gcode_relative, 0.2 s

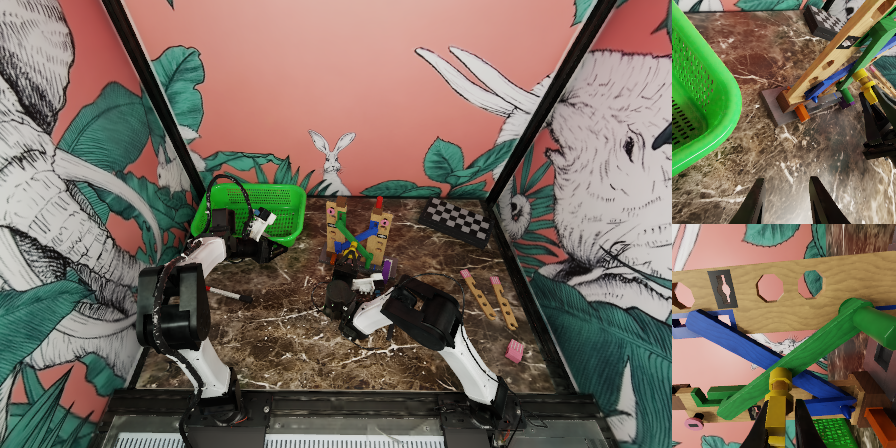R 382 6 131, 96 -27 1, 3 8 -100, 15. L 398 216 142, 38 -76 -53, -63 -63 45, 32. Camera -122 54 879, 64 0 -77, 1 -100 1

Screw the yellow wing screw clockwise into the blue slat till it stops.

T1 G91 G1 X-0.7 Y0.9 Z-0.1 A7.7 B-2.3 C0.3 S8.6
T2 G91 G1 X0.0 Y0.0 Z0.0 A0.0 B0.0 C0.0 S32.1
